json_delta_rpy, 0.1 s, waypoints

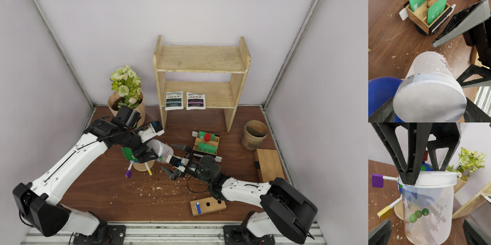R 257 22 195, 51 85 -11, 79 -41 45, 93. L 270 90 238, 20 -51 -83, -89 -44 6, 86. Camera -125 -42 883, 64 0 -77, 0 -100 0

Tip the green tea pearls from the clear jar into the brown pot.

{"right": {"position": {"x": 14.0, "y": 20.0, "z": -2.0}, "rotation": {"roll": 0.7, "pitch": 0.2, "yaw": -0.5}}, "left": {"position": {"x": 1.1, "y": 0.0, "z": 0.2}, "rotation": {"roll": -0.1, "pitch": -0.2, "yaw": 0.1}, "grip": 0.75}}
